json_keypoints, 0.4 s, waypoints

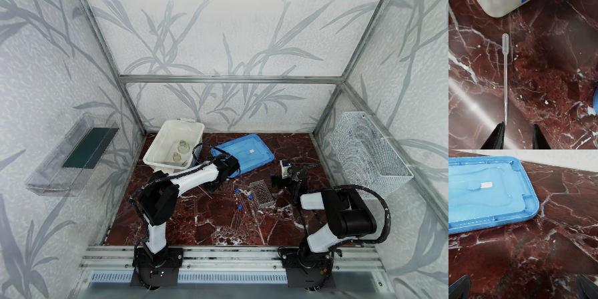R 381 -260 64, 86 16 -48, 21 -98 5, 95. L 297 102 90, 30 27 -92, 73 -69 3, 26. Camera -144 33 884, 64 0 -77, 0 -100 0
{"right": {"points": [277.3, -278.5, 121.7, 368.6, -203.4, 60.7, 392.5, -315.9, 66.5]}, "left": {"points": [261.6, 69.1, 200.0, 313.8, 86.0, 90.8, 280.5, 117.5, 89.4]}}

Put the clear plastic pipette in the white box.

{"right": {"points": [277.3, -278.5, 121.8, 368.7, -203.4, 60.9, 392.5, -315.9, 66.7]}, "left": {"points": [258.4, 71.2, 187.0, 310.5, 93.9, 78.8, 276.6, 124.9, 78.8]}}
